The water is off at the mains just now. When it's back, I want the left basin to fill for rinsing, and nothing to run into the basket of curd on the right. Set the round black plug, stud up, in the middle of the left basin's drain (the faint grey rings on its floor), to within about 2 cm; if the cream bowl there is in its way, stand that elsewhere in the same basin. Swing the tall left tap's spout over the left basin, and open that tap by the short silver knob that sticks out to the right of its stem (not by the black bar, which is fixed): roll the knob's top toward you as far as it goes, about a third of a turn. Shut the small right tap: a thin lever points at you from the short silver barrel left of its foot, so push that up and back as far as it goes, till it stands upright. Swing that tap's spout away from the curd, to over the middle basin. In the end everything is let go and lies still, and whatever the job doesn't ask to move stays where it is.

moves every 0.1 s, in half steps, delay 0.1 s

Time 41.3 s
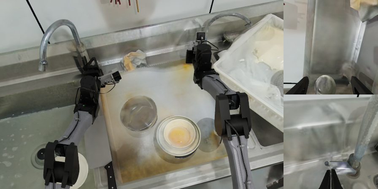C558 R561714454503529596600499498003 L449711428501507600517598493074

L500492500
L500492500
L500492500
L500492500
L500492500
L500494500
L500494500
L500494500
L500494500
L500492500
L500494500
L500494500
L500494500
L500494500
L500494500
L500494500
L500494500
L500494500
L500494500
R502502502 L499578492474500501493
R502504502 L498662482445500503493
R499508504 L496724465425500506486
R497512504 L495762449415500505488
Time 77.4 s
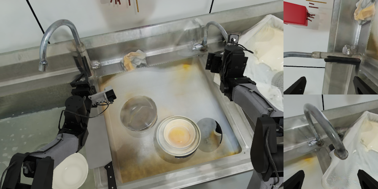C558 R584686413512545589599499487092 L449689390504509599516598490083

R529448508522416503500
R517448508522412501500
R494458528520426499500
R481482540514442500500
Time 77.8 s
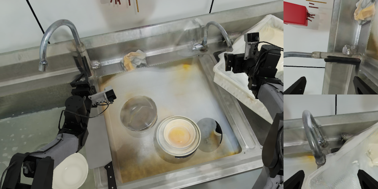C558 R594680416482536591598501519092 L449689390504509599516598490083

R462512543504460501500
R456526545498474502500
R463522536498484502500
R466512528498490500500
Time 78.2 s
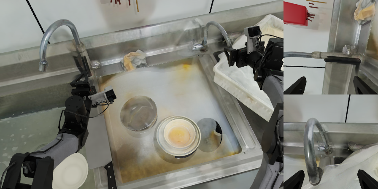C558 R590683425469534589594501533092 L449689390504509599516598490083

R478504513500492500500
R489500507
R496500501
hold
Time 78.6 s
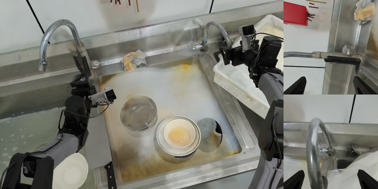C558 R588683426467534588594501534092 L449689390504509599516598490083

hold
hold
hold
hold
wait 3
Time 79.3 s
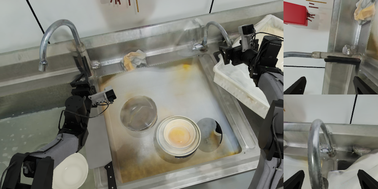C558 R588683426466534588593501536092 L449689390504509599516598490083

hold
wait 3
R492496499500504500500
R484492496502506500500
R461490487502512500500
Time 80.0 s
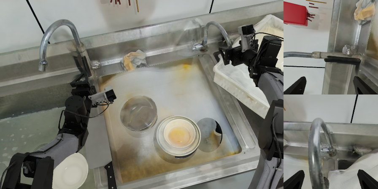C558 R587683426466534588593501536092 L449689390504509599516598490083

R440488478502518500500
R425484472504530501500
R427460474510542499500
R431442485516554498500
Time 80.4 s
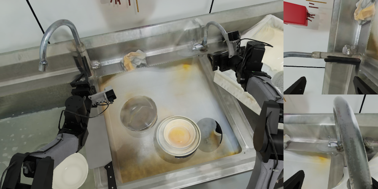C558 R574691422471541586595502531092 L449689390504509599516598490083

R437442492518560500500
R427450501520558501500
R423458502518556500500
R424466512518554502500
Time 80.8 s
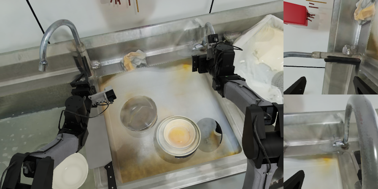C558 R556691422494542591600497508092 L449689390504509599516598490083

R428478525516552502500
R434486540514544504500
R436492542510536503500
R453488534509528505500
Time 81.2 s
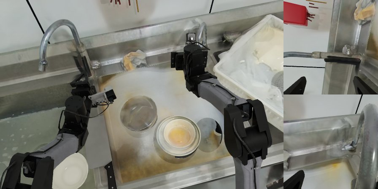C558 R541692428507538592600496494092 L449689390504509599516598490083

R464482528509522505500
R486472500511516506500
R494462481511512506500
R503452446511510506500
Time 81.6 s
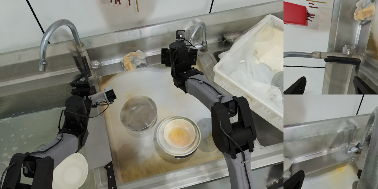C558 R538693430511537592599495490092 L449689390504509599516598490083

R507442416511510506500
R506434390507508505500
R513412389511508508500
R525408386505508509500
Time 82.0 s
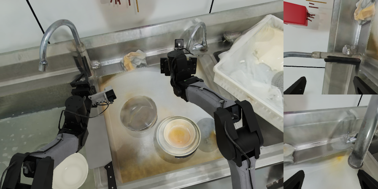C558 R536691414509542590600493493092 L449689390504509599516598490083

R534422379493506507500
R541430374483504506500
R544438367473500505500
R536442392481500508500
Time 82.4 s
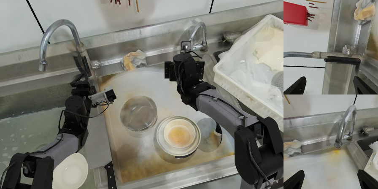C558 R541677399507546588600495494092 L449689390504509599516598490083

R529446419489500509500
R523476449493502505500
R517500466494504503500
R514506474496504501500
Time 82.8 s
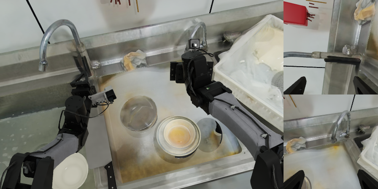C558 R542672393505549587600497496092 L449689390504509599516598490083

R513502477497506504500
R515498480499506504500
R515496480499506504500
R514496482501506504500
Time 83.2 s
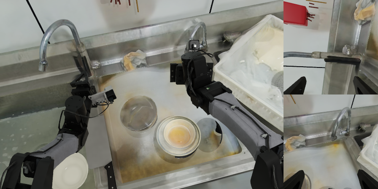C558 R542673393505550586600497497092 L449689390504509599516598490083

R513494481501506504500
R513494481501506504500
R513494481501506504500
R514494482501506504500
R514494482501506504500
R514494482501508504500
R513494481502506502500
R514492482502506502500
R516492482502508502500
R514492482502508502500
R514492482504508503500
R516490484503508504500
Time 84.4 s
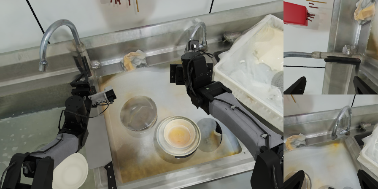C558 R541674392504551586600497497092 L449689390504509599516598490083

R518490484503508504500
R518490484504508503500
R516490484504508503500
R514492484504508503500
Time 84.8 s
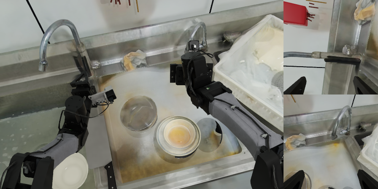C558 R541674392504551586600497497092 L449689390504509599516598490083

R516490484504508503500
R516490484504508503500
R518490484504508503500
R516492484504508503500
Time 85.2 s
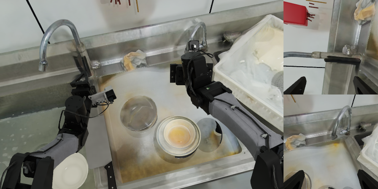C558 R541674392504551586600497497092 L449689390504509599516598490083

R516492484504508503500
R516490484504508503500
R518490484504508503500
R518492484504508503500
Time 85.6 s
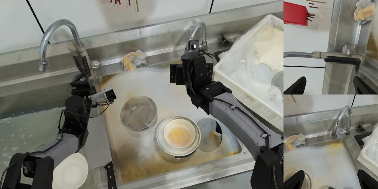C558 R541674392504551586600497497092 L449689390504509599516598490083

R516492484504508503500
R516490484504508503500
R516492484504508503500
R518490484504508503500
done
